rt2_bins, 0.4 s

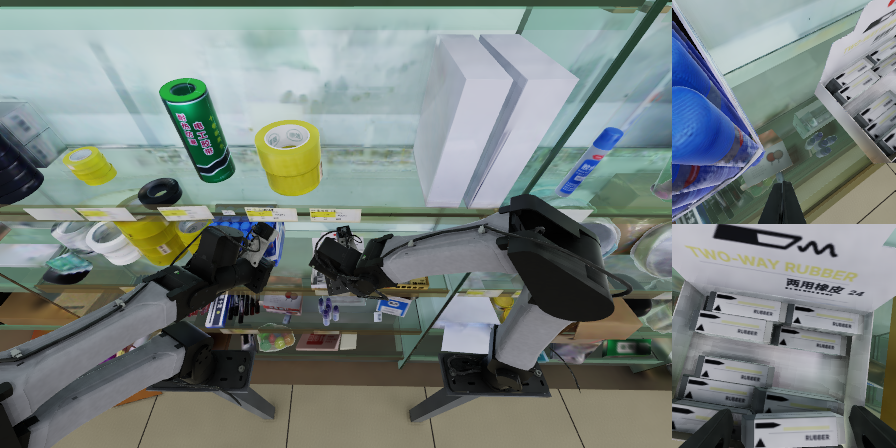R 216 -6 44, 56 9 -83, 22 -97 5, 78. L 222 189 75, 62 -39 -68, -54 -84 0, 2. Camera -140 19 656, 65 1 -76, 1 -100 0

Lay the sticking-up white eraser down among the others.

0 128 128 128 128 128 128 41 128 128 128 128 128 128 253
